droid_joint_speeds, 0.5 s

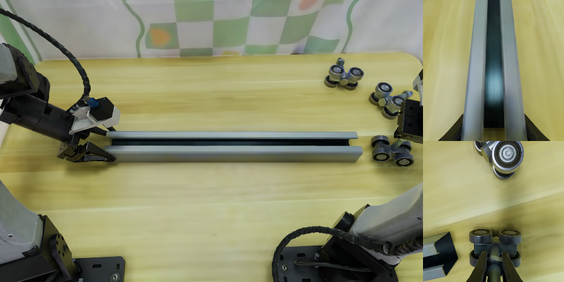R joints -45 82 50 -41 -10 -26, 225 -414 69, 32 -8 -95, -29 -96 -2, 18. L joints 15 105 53 -54 43 113, 252 177 26, -3 -71 -70, -100 4 1, 55. Camera -87 -3 554, 54 -4 -84, -5 -100 2

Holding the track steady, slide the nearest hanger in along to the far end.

[0.00, 0.00, 0.00, -0.01, 0.00, 0.00, 0.85, 0.00, 0.00, 0.00, 0.00, 0.00, 0.00, 0.86]
